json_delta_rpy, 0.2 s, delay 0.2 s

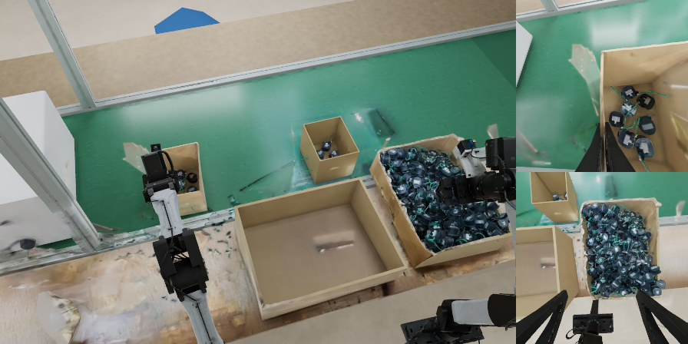R 274 -359 314, 48 -2 -88, -3 -100 0, 95. L 597 405 114, 66 11 -74, 4 -99 -12, 6. Camera -154 251 1205, 54 -12 -83, -21 -98 0

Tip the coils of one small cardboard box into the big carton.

{"left": {"position": {"x": 3.8, "y": -0.5, "z": 10.0}, "rotation": {"roll": 0.1, "pitch": -1.9, "yaw": -0.2}, "grip": 0.00}}
